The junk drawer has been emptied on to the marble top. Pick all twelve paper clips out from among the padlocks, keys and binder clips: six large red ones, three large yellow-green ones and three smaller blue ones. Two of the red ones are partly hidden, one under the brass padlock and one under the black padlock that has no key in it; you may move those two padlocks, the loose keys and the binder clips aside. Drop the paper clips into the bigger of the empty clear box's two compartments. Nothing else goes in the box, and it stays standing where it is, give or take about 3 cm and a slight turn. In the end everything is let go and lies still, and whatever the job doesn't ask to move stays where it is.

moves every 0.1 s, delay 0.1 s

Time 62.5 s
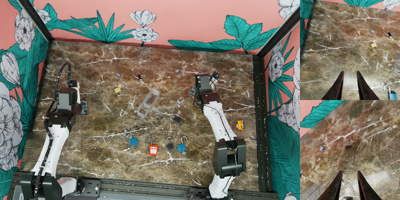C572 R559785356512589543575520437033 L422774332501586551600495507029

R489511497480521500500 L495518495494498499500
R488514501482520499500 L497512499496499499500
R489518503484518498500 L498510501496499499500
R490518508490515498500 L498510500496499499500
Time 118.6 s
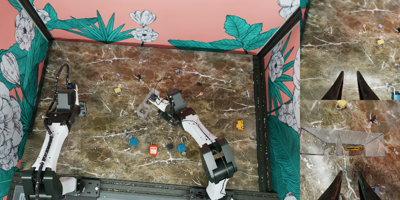C572 R513796335455582536554493584032 L421778331500588548600495508029

R497507493498496503500
R497508493498497503500
R498507493498497502500
R498504496
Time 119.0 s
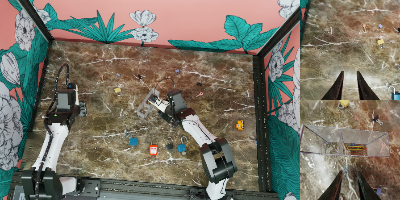C572 R512798333454582533552495585032 L421778331500588548600495508029

R498500500
R499498502
hold
hold
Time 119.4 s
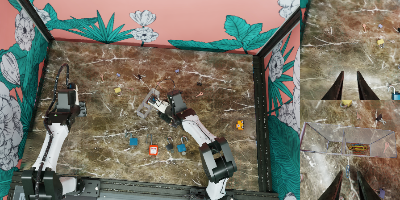C572 R512798333452582532551496586032 L421778331500588548600495508029

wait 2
R501505498499503500500
R501509496498505499500
R501516495496504498500
R502519496495504498500
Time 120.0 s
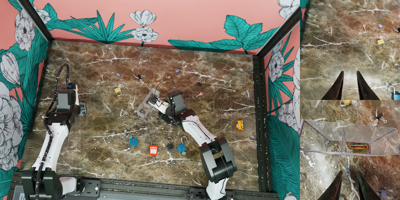C572 R512800332453582532552497585032 L421778331500588548600495508029

R503518498496503498500
R503515498496503498500
R501510498498502498500
R501509498498502498500
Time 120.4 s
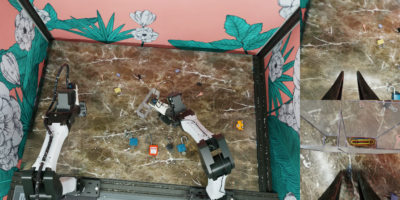C572 R513805331454584529553500585032 L421778331500588548600495508029

R501506499499502498500
R502504499499502498500
R502503499
R502503499
R502503499
R502503499
R502503499
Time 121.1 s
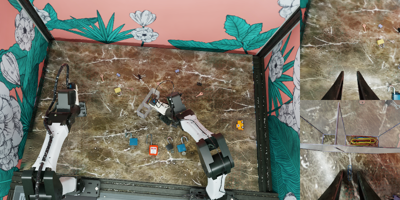C572 R513805331454584529554500584032 L421778331500588548600495508029

R502503499
R502503499
R502503499
R501503498
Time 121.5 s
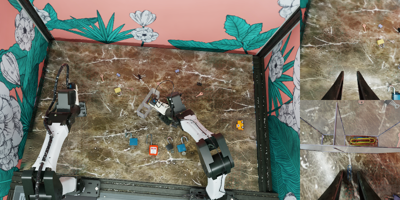C572 R513805331455584529555500584032 L421778331500588548600495508029

R501503498
R501503498
R501503498499500499475
R501503498499500499475
R502503498499500499488
R503503499
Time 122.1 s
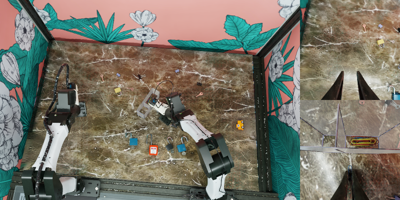C572 R512805331455584529554501584007 L421778331500588548600495508029

R503503499
R503503499
R504490501497510499500
R506477503495519500500
R512466503490534500500
R516454502487546501500
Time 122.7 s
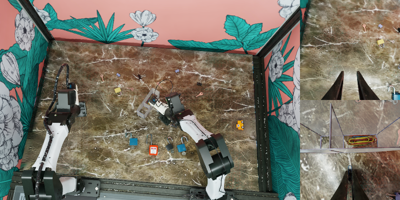C572 R515805331461587530566503575007 L421778331500588548600495508029

R510441504490548506500
R501429507496547509500
R496424510500545512500
R494425512502544513500
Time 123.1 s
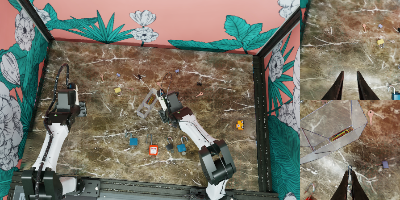C572 R517792332478591536594510533007 L421778331500588548600495508029

R492433514502543514500
R490440516502543514500
R487441519503543515500
R484443522505542516500
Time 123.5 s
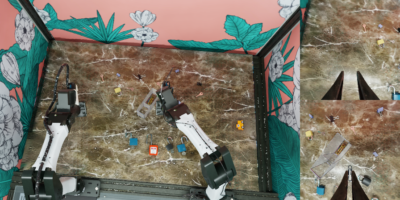C572 R515778336485589543599517498007 L421778331500588548600495508029

R480459525504539515500
R478473525502536514500
R476487524501528512500
R475493523502522511500
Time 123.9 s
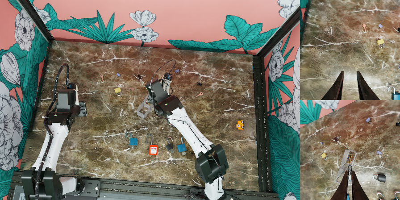C572 R507771345493587549590527466007 L421778331500588548600495508029

R485505511500514506500
R492514501497509503500
R496507497498505502500
R497497499500503502500
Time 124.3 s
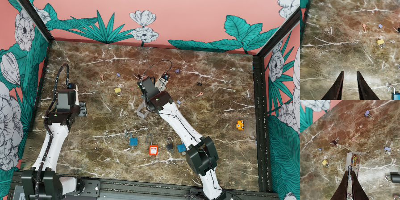C572 R505779346497589546585526454007 L421778331500588548600495508029

R496491501502501503500
R495489502503500503500
R495489502503500503500
R495489502503500503500
